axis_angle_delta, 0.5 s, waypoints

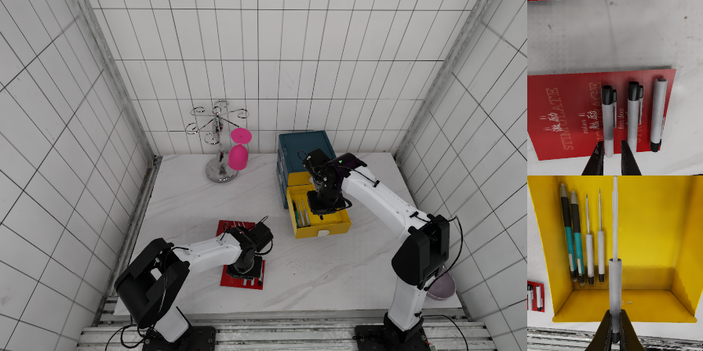R 329 -120 184, 12 0 -99, 12 -99 1, 9. L 187 117 33, 4 -5 -100, -14 -99 4, 14. Camera -125 73 906, 64 -1 -77, -1 -100 1

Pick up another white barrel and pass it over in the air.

right position: 0.4 0.1 -1.7; rotation: 0.70 0.28 -0.66 0.9; gripper: 0.0
left position: -0.5 0.5 -1.2; rotation: 0.72 0.69 0.03 3.2; gripper: 1.5
